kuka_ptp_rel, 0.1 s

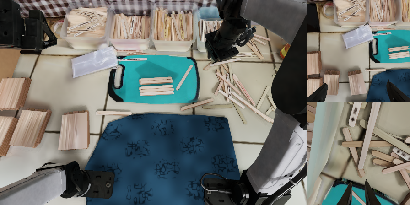R joints 8 123 97 -59 0 70, 427 -173 52, 8 2 -100, -88 -46 -8, 18. L joints 12 77 94 -82 6 11, 276 271 299, 45 0 -89, -1 -100 0, 92. Camera 53 2 555, 36 4 -93, 6 -100 -2

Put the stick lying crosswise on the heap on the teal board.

R: PTP_REL {A1 -0.47, A2 0.46, A3 0.65, A4 -0.12, A5 -0.02, A6 0.72}
R: GRIP(18.7)
